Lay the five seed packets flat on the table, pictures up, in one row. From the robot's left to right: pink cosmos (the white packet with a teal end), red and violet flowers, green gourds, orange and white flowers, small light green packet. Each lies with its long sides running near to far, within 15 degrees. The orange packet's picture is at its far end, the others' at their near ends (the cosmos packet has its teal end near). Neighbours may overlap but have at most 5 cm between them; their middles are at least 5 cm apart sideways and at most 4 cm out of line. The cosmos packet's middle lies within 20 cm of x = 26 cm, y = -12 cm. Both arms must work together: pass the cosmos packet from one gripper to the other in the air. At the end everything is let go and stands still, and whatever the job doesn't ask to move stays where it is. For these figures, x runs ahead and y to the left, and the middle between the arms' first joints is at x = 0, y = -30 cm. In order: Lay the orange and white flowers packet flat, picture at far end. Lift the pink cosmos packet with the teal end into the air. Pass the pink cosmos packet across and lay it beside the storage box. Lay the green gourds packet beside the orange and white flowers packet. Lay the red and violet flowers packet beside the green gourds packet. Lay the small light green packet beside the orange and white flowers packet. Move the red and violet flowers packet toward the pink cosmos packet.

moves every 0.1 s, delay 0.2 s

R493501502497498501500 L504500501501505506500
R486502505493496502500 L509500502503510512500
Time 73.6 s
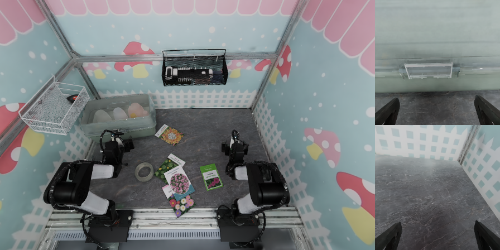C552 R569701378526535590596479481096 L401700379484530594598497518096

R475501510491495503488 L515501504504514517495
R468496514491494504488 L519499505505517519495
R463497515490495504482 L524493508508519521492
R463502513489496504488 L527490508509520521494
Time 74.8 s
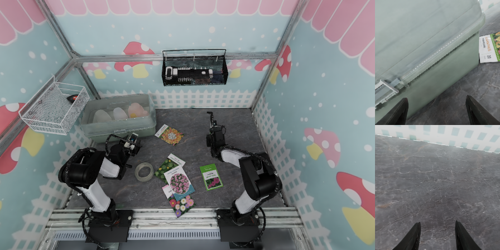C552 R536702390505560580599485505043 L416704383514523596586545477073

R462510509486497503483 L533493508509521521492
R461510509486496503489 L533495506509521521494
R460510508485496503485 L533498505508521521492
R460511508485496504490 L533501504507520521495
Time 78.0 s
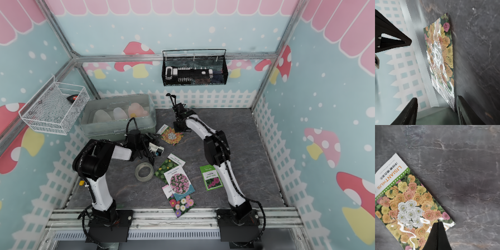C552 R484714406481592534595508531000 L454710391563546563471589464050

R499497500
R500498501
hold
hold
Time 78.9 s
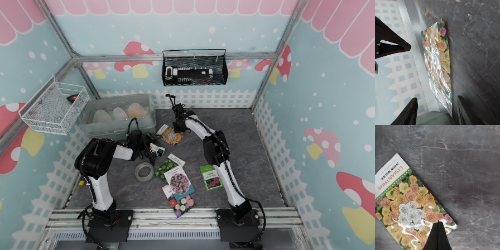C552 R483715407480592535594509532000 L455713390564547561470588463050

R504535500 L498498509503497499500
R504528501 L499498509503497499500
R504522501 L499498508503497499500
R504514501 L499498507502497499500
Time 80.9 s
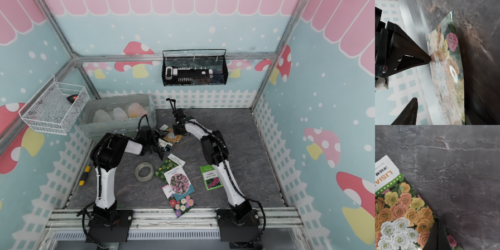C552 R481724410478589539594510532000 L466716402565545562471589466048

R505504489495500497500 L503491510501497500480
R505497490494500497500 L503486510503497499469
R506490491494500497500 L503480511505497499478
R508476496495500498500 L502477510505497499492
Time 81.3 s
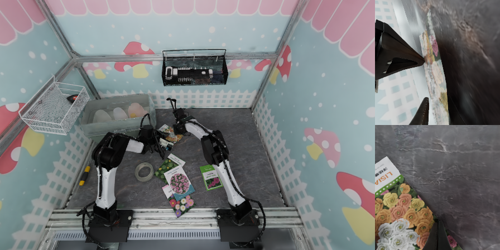C552 R482724410478589540594509531000 L467718402564549560470587461016

R508469498494499498500 L498491499500498503500
R506468503497499500500 L497491499500498502500
R515468512 L499486495500498502500
R530474516 L500481493500498502497
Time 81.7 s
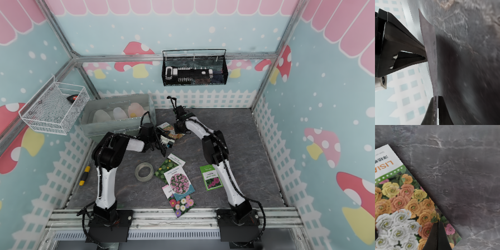C552 R484720409480592535595509531000 L469713405564545562473589464004

R528478516 L499481494500498502496
R530477521 L498474492501497501497
R529476520503498501500 L497471491502497501497
R519478516503497501500 L496474492502497501497
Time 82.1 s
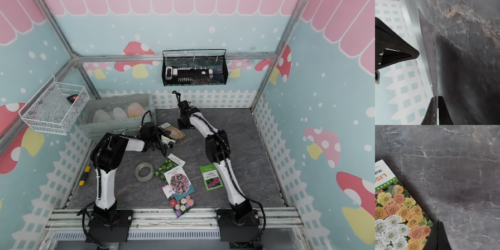C552 R492715413481592533595509529000 L471711403565546561471588463004

R519480506501498501500 L496480495502497500497
R520482498498500501500 L494488498501496501497
R528482491497501502500 L498491496500489500497
R536478488497502502500 L504487494499481499497
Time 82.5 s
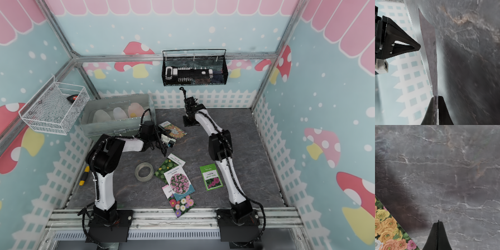C552 R499714417482593532595509529000 L471706402565546561471589464004

R529471493500502503500 L504485494500482499497
R529456500505502504500 L507478496502478497497
R528451500506502505500 L506477497502474497497
R521455498506500505500 L500480500502476497497
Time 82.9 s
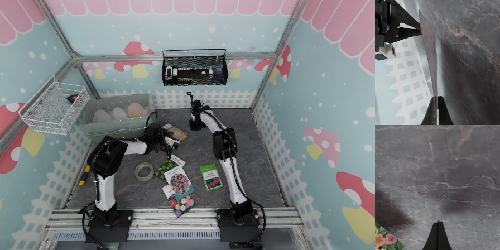C552 R511720410485597521597510523000 L476707398559549565473587459004

R526459499506501504500 L504481497501475497497
R530463497504502504500 L504481497501472496497
R523466498505501503500 L500480501502475497497
R527465498504501503500 L506478500503474496497
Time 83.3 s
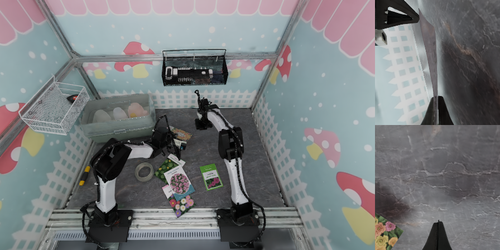C552 R520716407484597519597513520000 L481706394547550573480586453004

R531464495504501503500 L506482500502471496497
R524464496504500503500 L500485502502474496497
R527465494504501503500 L502494499501475497497
R525465495504501503500 L498503498499475499497
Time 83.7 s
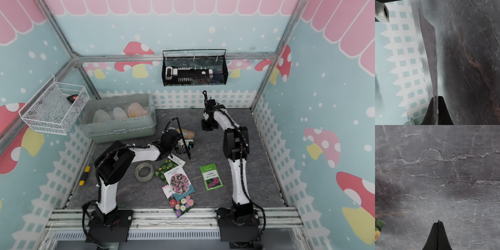C552 R530716405483597516598514516000 L488702391534549581491587451004

R523467493503500503500 L498505498499475500497
R516468498504500502500 L495502498500480499497
R513469498504499502500 L493500498501482499497
R511469497504499502500 L492500500501483499497
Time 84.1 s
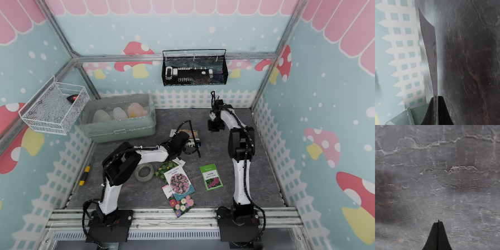C552 R538714402483598514598515512000 L493702389520549585500586449004

R511469497504499502500 L494499502501484499497
R512468497505500502500 L496499500501486500497
R511468498505500502500 L495499499501487500497
R509469499505500502500 L494499500502488500497
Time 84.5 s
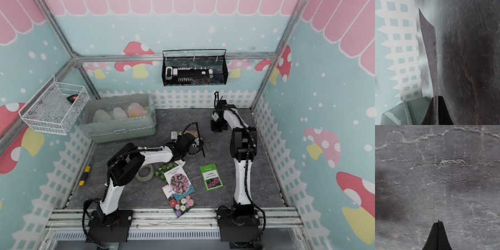C552 R542714400483598511598516511000 L494703388511550586506586449004

R508469500506499502500 L494499500502488500497
R508470500506499502500 L495499500502489500497
R507469500506499502500 L494498501502490500497
R504469502506499501500 L493497501502492500497
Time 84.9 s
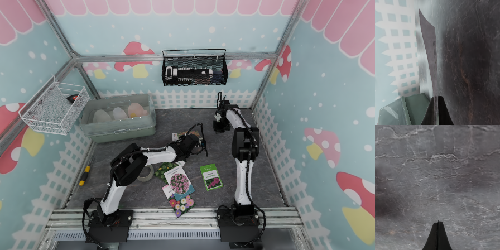C552 R545714399482598510598517510000 L495703387506551586510585448004

R501469503506499501500 L491497502503493501497
R500470503506499501500 L491497503503494501497
R500470504507499501500 L492496503503494501497
R500469505507499501500 L493496503503495500497
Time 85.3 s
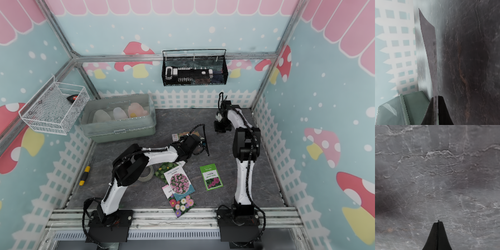C552 R547714398482598509598517509000 L496704386503552586512585448004

R500472505507499501500 L495496503503496500497
R500479505505499501500 L497497502502497500497
R500489504503500501500 L498498501
R501498503
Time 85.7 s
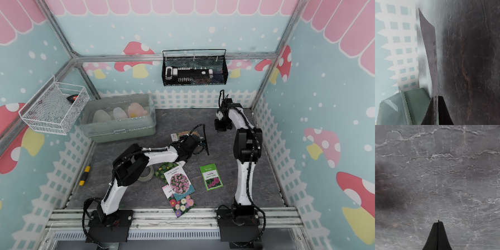C552 R546708398482597513598517511000 L494703386500550586513586450004

R501503500
R500503500
R500503500
R500503500
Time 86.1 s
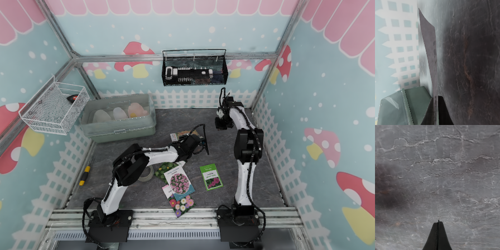C552 R547705399481597516598517511000 L494703386498549587514586451004

R500503500
R500503500
R500503500
R500503500
R500503500
R514502495498501500500 L509504496499493499497
R528502490496503500500 L518507491499485498497
R527502489496503500500 L515508491498486499497
R527501486494503500500 L506515487497482501497
R521500484493501501500 L494519488495477503497
R512500487494500501500 L491523493497480503497
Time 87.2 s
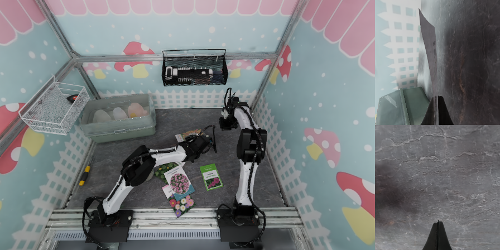C552 R555705399481597515598518506000 L503703385494549587522586453004

R504499491496499501500 L482529493497486505497
R500499496 L477529490497492508497
R498499498 L483524494498495506497
R498499499 L487516495499497506514
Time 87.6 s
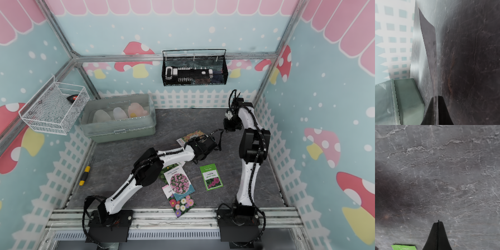C552 R559706395481598511598519504000 L504708383482551584531584455004

L490511495499498505513
L493509490499498505522
R499502498 L497510485499498505512
R499503499 L502515477499499506506
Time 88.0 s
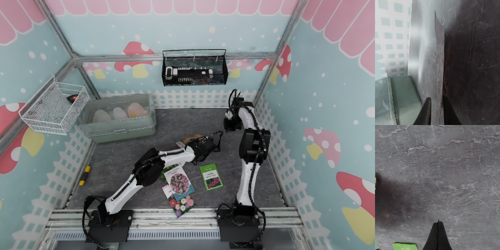C552 R559705395481598511598519505000 L503710383480552583532584456019

R499503499 L506518472499499505500
R499503500 L508517470499498505500
R499503500 L508514471500498504500
R500502500 L503499477500497504500
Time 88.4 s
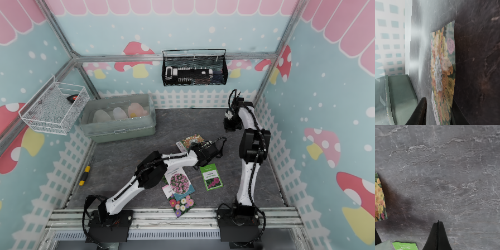C552 R559705395481598510598519505000 L507714376480552583531584455028

R500502500 L498487482500497505500
R500502500 L494480491493500505500
L492480496486504505500
L490479497479510505500
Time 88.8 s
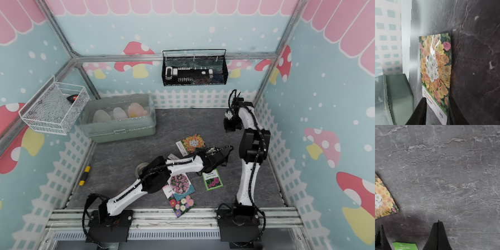C552 R559705395480598510598519505000 L512713368481553583532583454028

L491471496476514504500
L490457499477518500507
L490447500479520497507
L485449498483524495507
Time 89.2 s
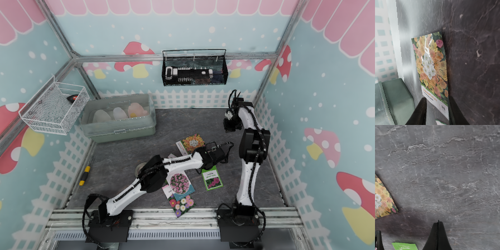C552 R559705395480598510598519505000 L512711367485566574524575438029

L480459497485527496500
L474474498488529496505
L476479502491530493500
R489502500 L475486504496531491505
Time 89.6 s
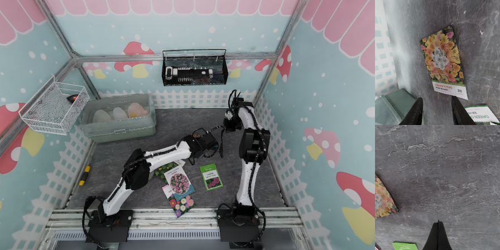C552 R559705395480598510598519505000 L506697368502577563514563423038

R477504500 L477488506500532489500
R464506500 L481492507504532488505
R455508498 L485494508507532487500
R466506498 L496492506508526489500
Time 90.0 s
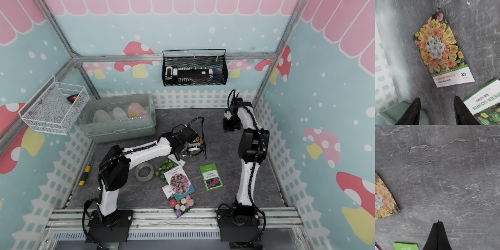C552 R556706395480598510598519506000 L494697369519582554497556417044

R469504499501503499500 L496493506510526489500
R469502501502504499500 L495494507512526488500
R477502501502504498500 L495494502511522490500
R472503500501504498500 L491495506513522490500
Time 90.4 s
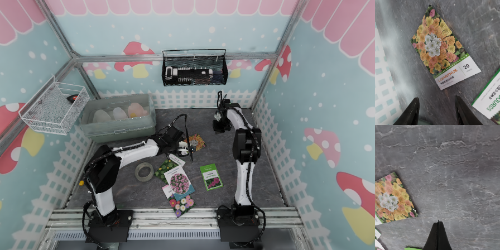C552 R542708394479598508598520508000 L488701372537578551483559421046

R467504500501503498500 L493494507516524489500
R476505500501504498500 L496493503514521490500
R473508501501503498500 L493495506515520491500
R475511502501504497500 L497493505517521491500
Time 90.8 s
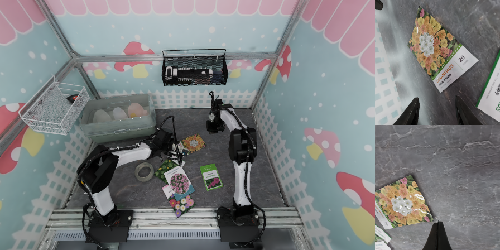C552 R531709394479597508597521508000 L483707374549572548473565429046

R477512502500504497500 L496497503516520492500
R479512502501504497500 L494502503515519493500
R482509503501504498500 L497504502515518494500
R486506506503504498500 L497508500513517495500
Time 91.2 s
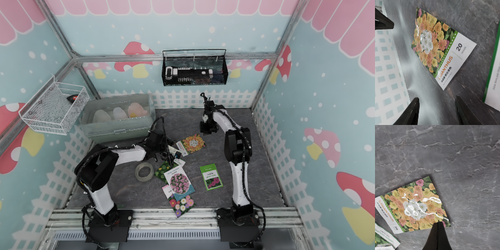C552 R522711393479597507598521508000 L480708377560563549468575442046

R489505506503503498500 L497508498511515495500
R494504506503503498500 L499502497509512496500
R498505506502503498500 L499500496509511496500
R501507506502503497500 L499501496509511496500
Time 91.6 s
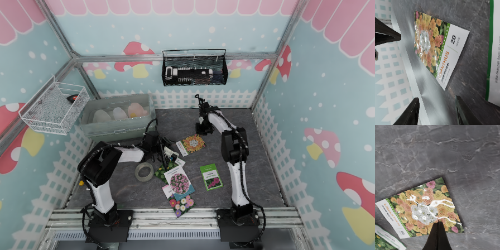C552 R517713393478597507598521507000 L478711378568556548465582454046

R501510505502502497500 L497505496508511497500
R502511505502502497500 L495508496508511498500
R501511504502502498500 L495507495509512497500
R502511502502502498500 L497504494507510497500
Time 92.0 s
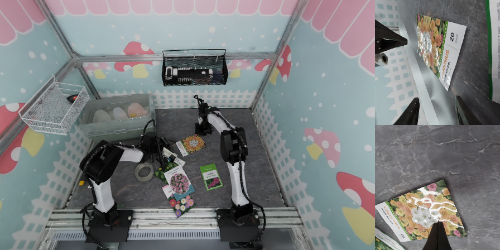C552 R516715394479597508598521506000 L478711379572551547464586464046

R502510500501502497500 L498502493504507498500
R503508500500502497500 L500499493503506498500
R502505501501501497500 L500499493502505499500
R502505501 L499501492500504499500
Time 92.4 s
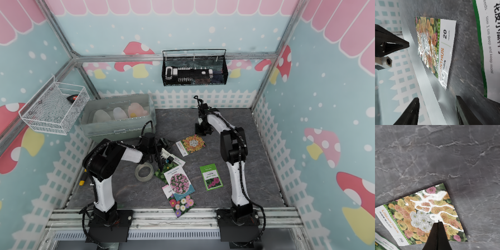C552 R516716394478597509598521506000 L477713380575547546463588471046

R502505501501501498500 L498502492500504499500
R502505500 L498502493499503499500
R502504499 L498500497
R501502499
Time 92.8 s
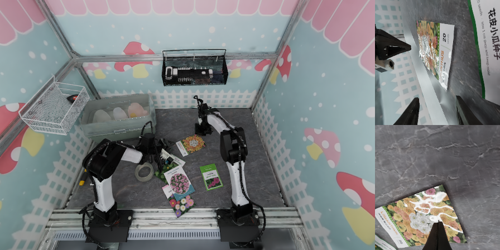C552 R516717395479597509598520506000 L478713378577546544463589472046

hold
hold
hold
hold
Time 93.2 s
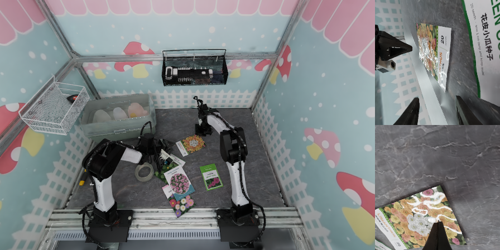C552 R516718395480598510598519505000 L477713378578546543463589473046

hold
R507500497 L504499503500503500500
R513500494 L509499506501507500500
R512508497 L509501506501506500500
R507510504 L507507504499504501500
R505509511505500501500 L504514499497502501500
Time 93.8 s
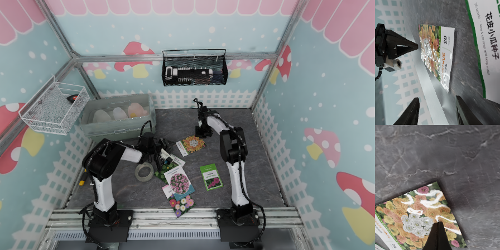C552 R517722392482598506598518504000 L479711379579544542463590475046

R503513511505500501500 L504515500497501501500
R504512508503499500500 L505512501
R504513505 L506508502
R504513505 L507503504
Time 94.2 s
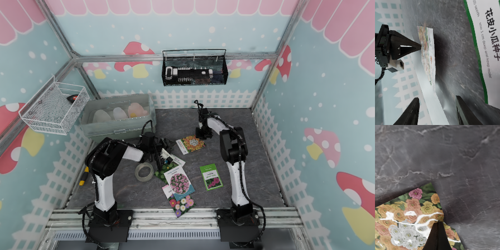C552 R518724392481598508598519504000 L479714379580545540462589475046

R504513504 L507502505
R504513504 L507502504
R504512504 L506503504
R504512504 L508505504
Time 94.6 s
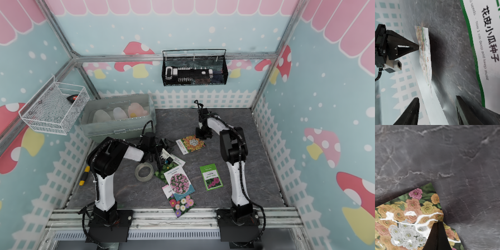C552 R518724393481598508598519504000 L480715380580545540462589475046

R504511504 L510506505
R504511504 L513505506
R504511504 L515504506
R504511504 L518503508
